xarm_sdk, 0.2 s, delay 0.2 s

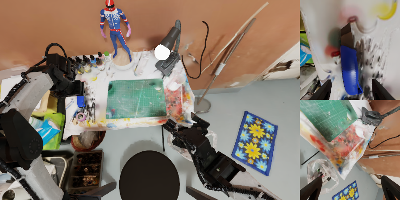R 321 -123 122, 78 11 -62, 58 -50 64, 93. L 471 388 48, 19 2 -98, 13 -99 0, 63. Camera 156 14 712, 41 2 -91, 5 -100 0
right.set_servo_cartesian([320.8, -122.8, 122.3, 133.9, -26.9, 74.3])
right.set_gripper_position(844)
left.set_servo_cartesian([471.0, 387.8, 48.3, 179.9, -10.9, 7.7])
left.set_gripper_position(571)

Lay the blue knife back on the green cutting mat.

right.set_servo_cartesian([324.4, -121.9, 129.1, 131.6, -27.3, 75.0])
right.set_gripper_position(850)
left.set_servo_cartesian([464.0, 387.3, 33.5, 179.8, -10.5, 10.8])
left.set_gripper_position(566)
